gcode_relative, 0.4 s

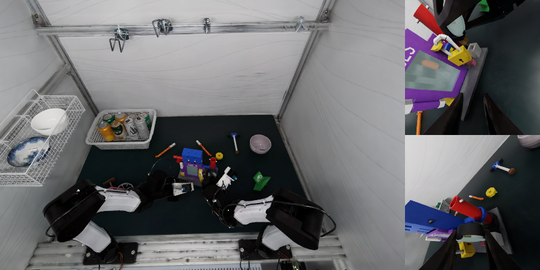R 280 -107 110, 96 9 -27, -14 -69 -71, 44. L 257 15 55, 44 -72 -54, -85 -13 -51, 33. Camera -138 -58 879, 65 -1 -76, -2 -100 -1

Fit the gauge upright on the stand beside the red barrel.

T1 G91 G1 X-1.3 Y-0.3 Z-13.0 A-0.2 B0.0 C-1.4 S33.1
T2 G91 G1 X0.0 Y0.0 Z0.0 A0.0 B0.0 C0.0 S32.8
